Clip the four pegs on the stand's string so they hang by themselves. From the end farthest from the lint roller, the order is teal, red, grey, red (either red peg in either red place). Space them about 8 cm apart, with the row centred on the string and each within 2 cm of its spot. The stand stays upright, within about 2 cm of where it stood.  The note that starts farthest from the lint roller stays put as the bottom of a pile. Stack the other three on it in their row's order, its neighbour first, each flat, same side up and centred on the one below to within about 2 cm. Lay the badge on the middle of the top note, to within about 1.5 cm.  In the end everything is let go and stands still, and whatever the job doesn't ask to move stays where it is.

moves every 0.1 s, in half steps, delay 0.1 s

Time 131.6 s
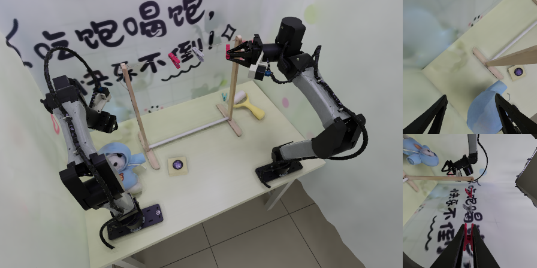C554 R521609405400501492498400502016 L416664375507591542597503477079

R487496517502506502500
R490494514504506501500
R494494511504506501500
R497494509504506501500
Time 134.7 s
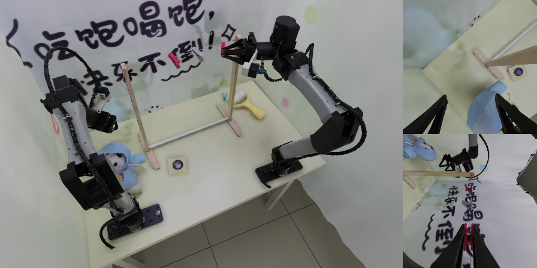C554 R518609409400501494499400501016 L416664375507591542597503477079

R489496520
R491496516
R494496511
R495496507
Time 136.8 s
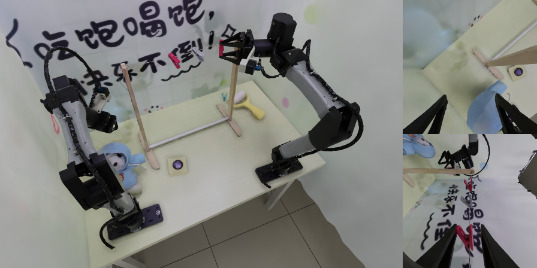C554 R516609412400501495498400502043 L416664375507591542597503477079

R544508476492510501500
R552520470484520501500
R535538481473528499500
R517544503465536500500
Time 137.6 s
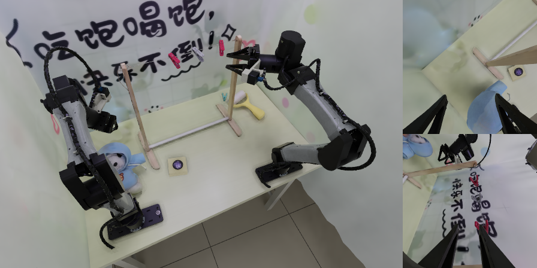C554 R522617407401503515500402521037 L416664375507591542597503477079

R492556544457552508500
R492554544459552509500
R492550546461554511500
R494550548462554513500
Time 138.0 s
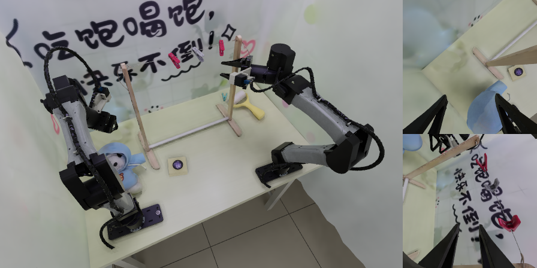C554 R518627410406509532506409541037 L416664375507591542597503477079

R496548545464556515500
R496544547464556517500
R496542547465556519500
R495542550465558521500
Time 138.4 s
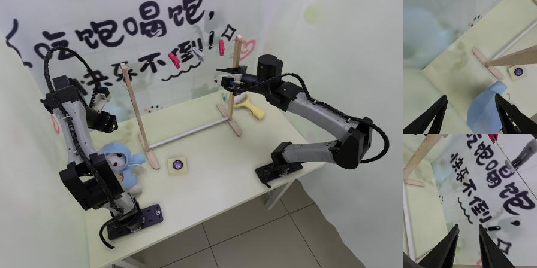C554 R514636413414515549517418554037 L416664375507591542597503477079

R495546550467558520500
R497546549467560520500
R501542551469560522500
R503538550472560523500
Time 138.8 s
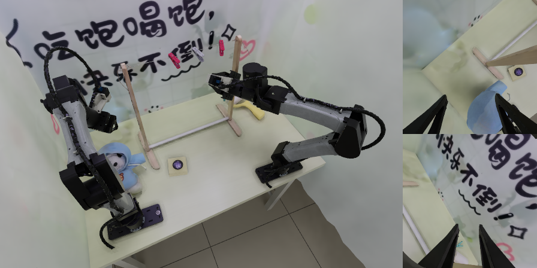C554 R510645417427523564532428562037 L416664375507591542597503477079

R505536550474560525500
R505530550474562527500
R507524552479562528500
R507516552481562530500
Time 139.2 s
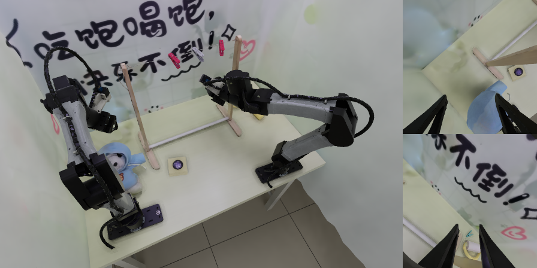C554 R508655422444532577550439561037 L416664375507591542597503477079

R512518553483562531500
R511524551483562531500
R515532550485560529500
R517534550487560529500
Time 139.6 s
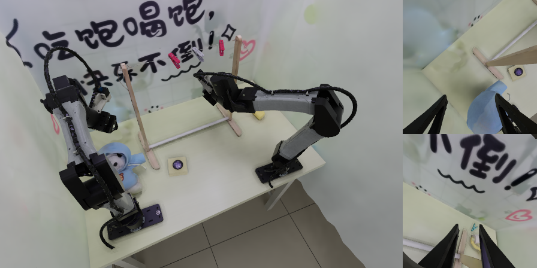C554 R507661429464536586570449550037 L416664375507591542597503477079

R521536551489560528500
R522538553489562528500
R528542554491562528500
R533546557493562528500
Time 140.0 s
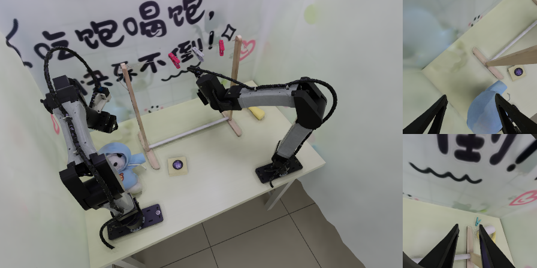C554 R506669435483540590585459535037 L416664375507591542597503477079

R541552558494564525500
R543554559496564525500
R545554557498564525500
R550556554500562524500
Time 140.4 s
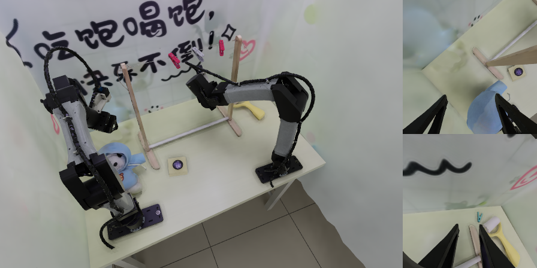C554 R508678444503545589595470512037 L416664375507591542597503477079

R554560553500562522500
R558562550500562522500
R562564548502562520500
R567566543502562520500
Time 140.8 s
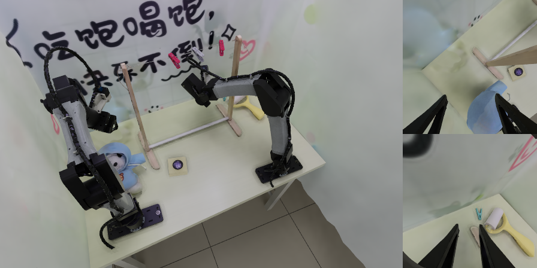C554 R512688452522549584597480486037 L416664375507591542597503477079

R569566534501560516500
R566560529501554514500
R560552520502546510500
R553544513501536506500
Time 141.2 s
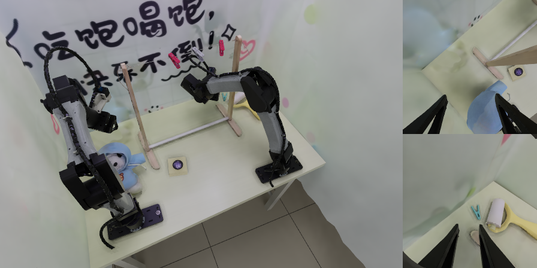C554 R518698458538554575592489462037 L416664375507591542597503477079

R547536510503528504500
R538532507502522502500
R534528508500518502500
R530526509500516500500
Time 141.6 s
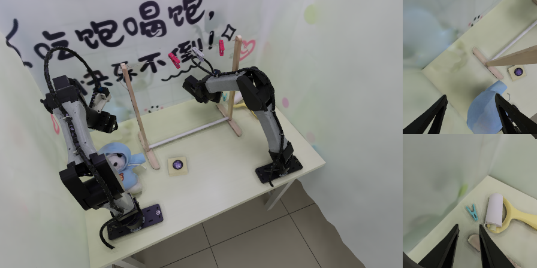C554 R523702460544555571587493451037 L416664375507591542597503477079

R528524507500514500500
R528526507500514498500
R527528505498512498500
R525526506498512498500
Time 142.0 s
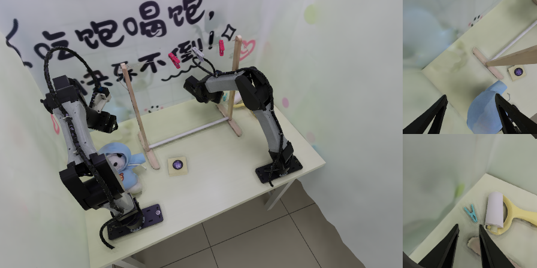C554 R524705461547556569584495447037 L416664375507591542597503477079

R523520504498510498500
R521514502497508496500
R518512501499506496500
R518512501499504496500
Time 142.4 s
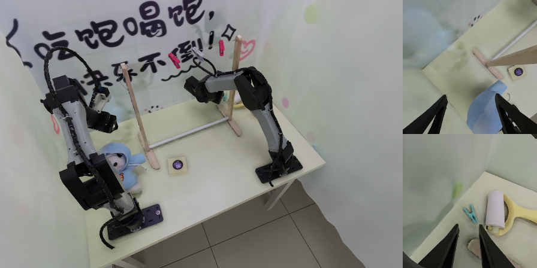C554 R525706462548556567583495445037 L416664375507591542597503477079

R518512501499504494500
R518512501497504494500
R514512499497504494500
R510506498
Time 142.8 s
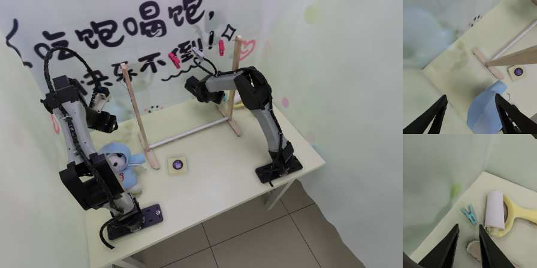C554 R527708462550556566582494443037 L416664375507591542597503477079

R504500497
R502494500
R500494500
R498494500
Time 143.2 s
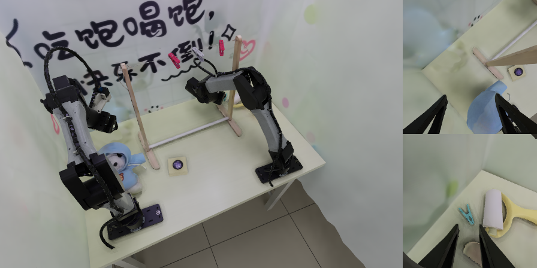C554 R527708462551556565582492443037 L416664375507591542597503477079

R498494500
R498494502
R498494502
R498494502
R498494502
R498494502
R498496500
R498496500
R498496500
R498496502
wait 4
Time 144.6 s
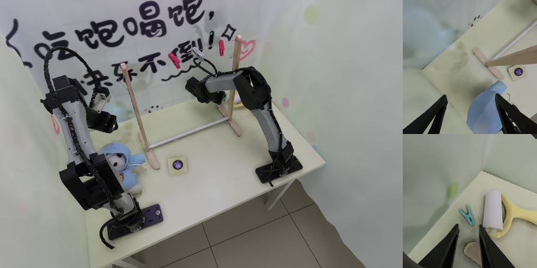C554 R527708462551556565582493443037 L416664375507591542597503477079

R504518501
R509534504500498500500
R509538503
R513542504
R514540508
R512534508
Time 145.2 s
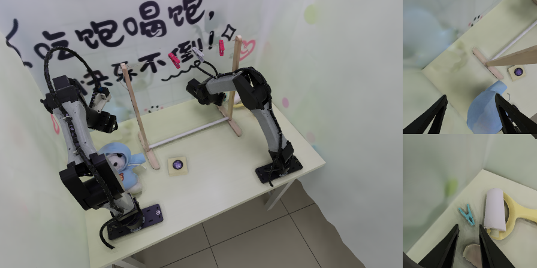C554 R528710462550556566582494443037 L416664375507591542597503477079

R513538506
R513540504
R514546501495498495500
R514548501495498495500
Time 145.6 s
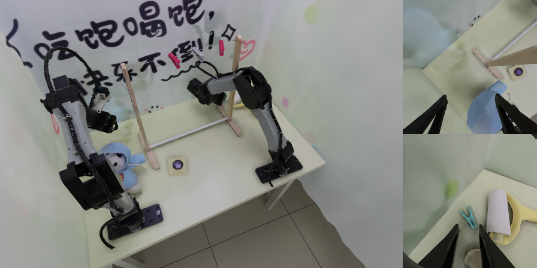C554 R528712464549555567582496443037 L416664375507591542597503477079

R514542499495500495500
R513540502495500497500
R513540502495500497500
R513536502495500495500
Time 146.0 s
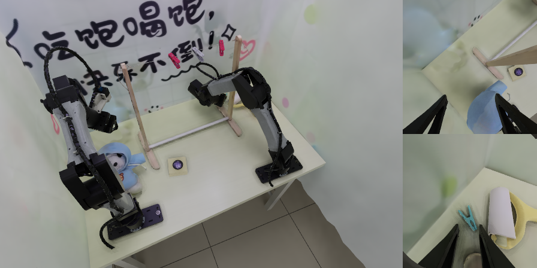C554 R529714465549555567582496443037 L416664375507591542597503477079

R514536498493498495500
R511532496493498495500
R511528494493498495500
R509526494495500495500
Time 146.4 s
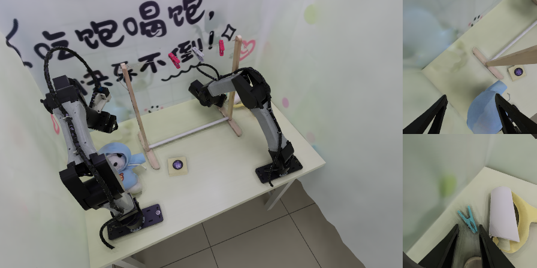C554 R529716465549555567582496443037 L416664375507591542597503477079

R509526494495500497500
R509524494495500497500
R508518497
R504508499
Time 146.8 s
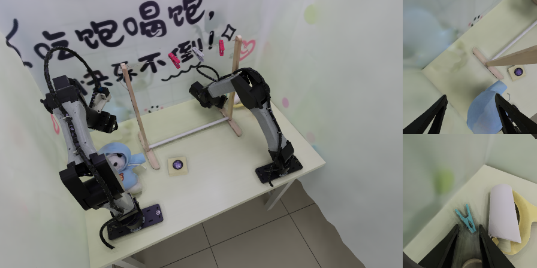C554 R530718465550555566582494443037 L416664375507591542597503477079

hold
hold
hold
R498502498498500500471
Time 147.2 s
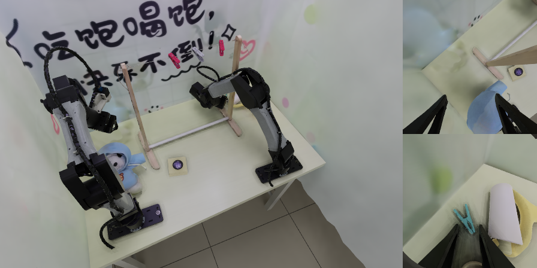C554 R531719465550555566582493443037 L416664375507591542597503477079

R498502498498500500471
R498502498498500500485
hold
hold
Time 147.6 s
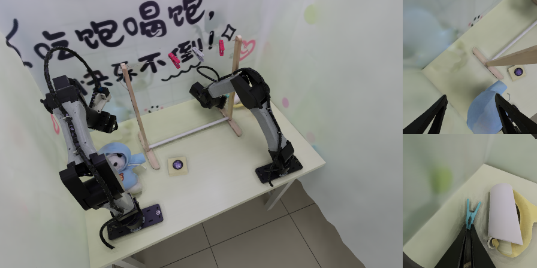C554 R531719465550555566582493443010 L416664375507591542597503477079

hold
R496488499
R493476495
R488462492
R486448490
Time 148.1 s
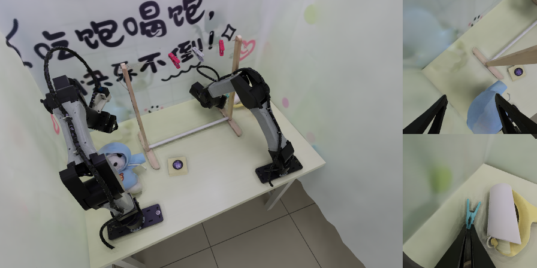C554 R531718464551556565582492443010 L416664375507591542597503477079

R471430477507494503500
R455416463508486501500
R460420469509486503500
R476430480511492504500
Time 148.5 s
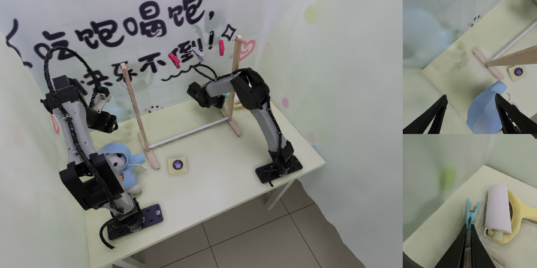C554 R527714461549556566584489447010 L416664375507591542597503477079

R497448494509498503500
R508462501508500501500
R508466501506500501500
R508464501508500501500
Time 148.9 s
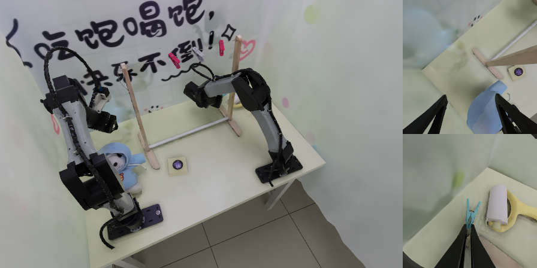C554 R524711459547556568586491449010 L416664375507591542597503477079

R503464504509500503500
R503472506506500501500
R501486504
hold
